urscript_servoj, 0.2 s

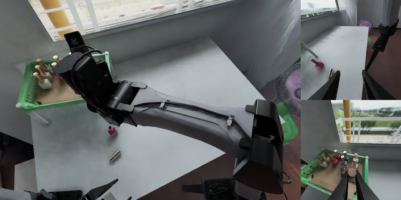R joints 62 115 100 -5 36 13, 360 160 270, 87 39 -30, 40 -91 -2, 17. L joints -124 53 24 -26 -63 -47, 23 65 140, 60 -71 -36, -78 -62 -8, 53. Camera 32 -2 622, 48 -6 -87, -7 -100 3
servoj([1.0820, 2.0129, 1.7471, -0.0952, 0.6246, 0.2336]) # right
rq_move(208) # right
servoj([-2.1643, 0.9173, 0.4179, -0.4513, -1.1024, -0.8282]) # left
rq_move(107) # left

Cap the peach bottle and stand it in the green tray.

servoj([1.0333, 2.1686, 1.8866, -0.1728, 0.5861, 0.2481]) # right
rq_move(255) # right
rq_move(105) # left
